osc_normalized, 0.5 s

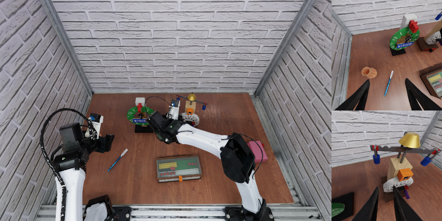R 421 -5 195, 86 -34 -37, -34 -94 7, 30. L 272 319 239, 76 -17 -63, -21 -98 2, 73. Camera -108 50 896, 62 0 -79, 0 -100 0

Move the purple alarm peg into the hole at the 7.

[-0.222, -0.189, -0.241, -0.002, -0.036, 0.131, 0.36, 0.000, 0.000, 0.000, 0.000, 0.000, 0.000, -0.54]
